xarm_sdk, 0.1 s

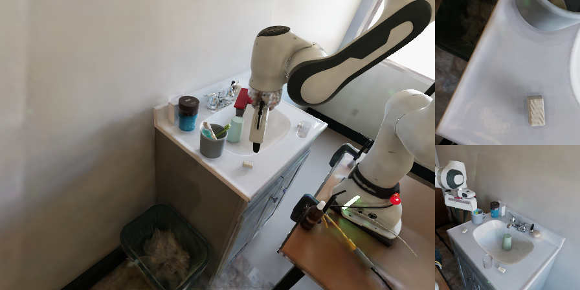R 326 200 106, -13 -7 -99, 43 -90 1, 33. Camera 117 742 579, 41 -63 -66, -75 -65 15
arm.set_servo_cartesian([325.6, 200.1, 105.8, 179.7, 8.2, 25.3])
arm.set_gripper_position(314)

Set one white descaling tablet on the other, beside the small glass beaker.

arm.set_servo_cartesian([326.5, 199.7, 103.1, 179.8, 8.0, 25.3])
arm.set_gripper_position(305)
